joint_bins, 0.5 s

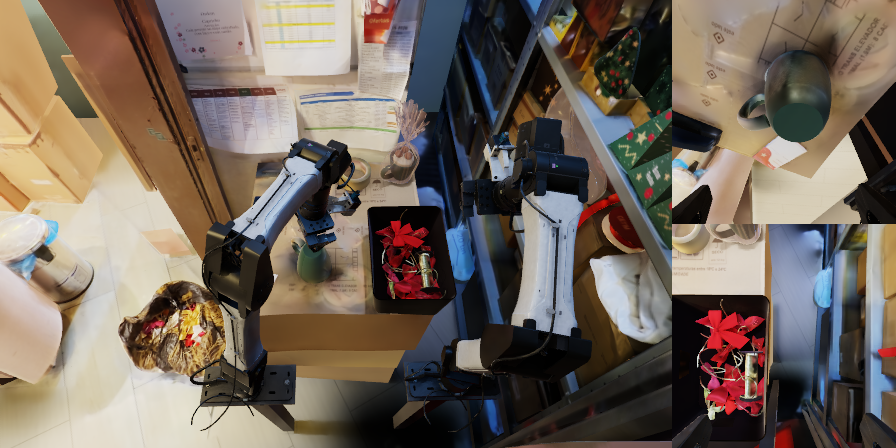R joints -13 77 98 -84 -5 -12, 277 -279 308, 46 -1 -89, 0 -100 1, 95. L joints -29 107 103 -90 -8 38, 300 91 179, 2 16 -99, -92 -38 -8, 95. Camera -172 39 921, 55 -1 -83, -2 -100 0

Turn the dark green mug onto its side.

128 128 128 128 128 128 255 125 137 128 129 128 131 255
